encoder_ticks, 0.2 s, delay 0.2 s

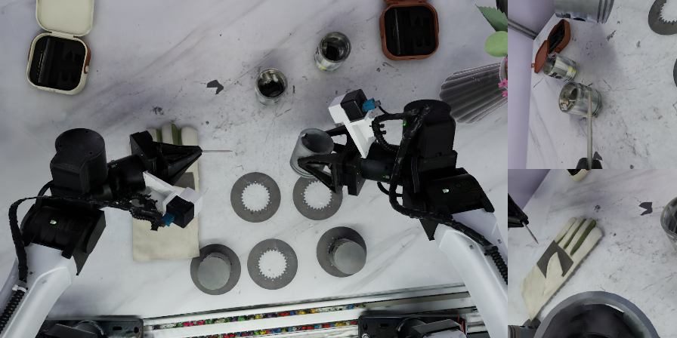R joints 11 92 56 -17 -53 -5, 337 -99 145, 20 86 -48, 65 -48 -59, 58. L joints -14 85 46 0 45 83, 334 94 154, 35 -83 -44, -69 9 -72, 2. Camera 274 12 865, 5 -2 -100, -1 -100 2
2173,3095,2686,1860,1444,1988,58,1890,3015,2573,2045,2560,2996,2

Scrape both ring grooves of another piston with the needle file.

2168,3074,2681,1906,1404,1963,17,1824,3189,2672,2185,2646,3085,0
